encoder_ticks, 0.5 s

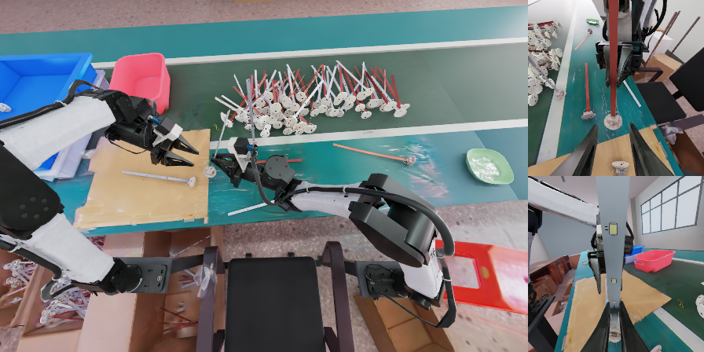R joints 55 136 80 63 -15 12, 322 144 173, 32 94 12, 94 -30 -17, 10. L joints -6 119 93 -82 62 101, 333 219 160, -22 -86 -45, -97 17 14, 38. Camera 95 1 610, 37 1 -93, 1 -100 -1
2674,3596,2954,2764,1873,2180,10,1984,3397,3103,1116,2759,3192,38

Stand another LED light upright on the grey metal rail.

2738,3415,2870,2572,2204,2190,0,2011,3370,3143,1078,2654,3098,39
